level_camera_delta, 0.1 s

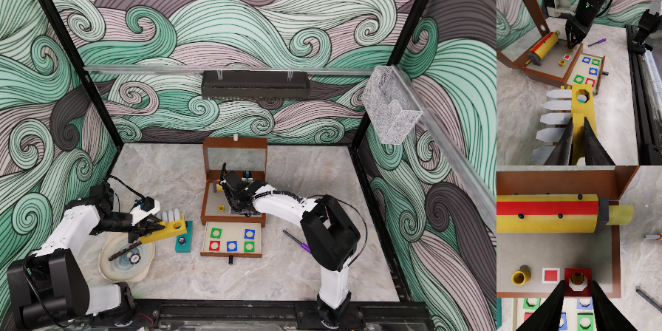R 0 803 505, 0 88 47, 100 1 -2, 36. L -272 744 397, 79 57 24, 29 -1 -96, 14. Camera 900, 1 75 66, 100 -1 0

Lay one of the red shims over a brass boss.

R499505501499500500489 L500500500500500500486
